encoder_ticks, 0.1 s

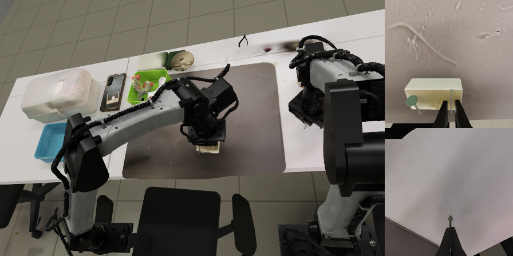R joints -1 104 64 -52 0 46, 306 -318 35, -1 0 -100, -74 -68 1, 1. L joints -53 132 109 -68 1 -49, 266 -45 40, -2 0 -100, -7 -100 0, 9. Camera -27 -189 717, 44 27 -86, 4 -96 -28
2032,3227,2782,1460,2049,2571,1,1444,3555,3293,1276,2056,1489,9

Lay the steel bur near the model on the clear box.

2032,3227,2782,1460,2049,2571,0,1444,3554,3299,1269,2056,1489,16
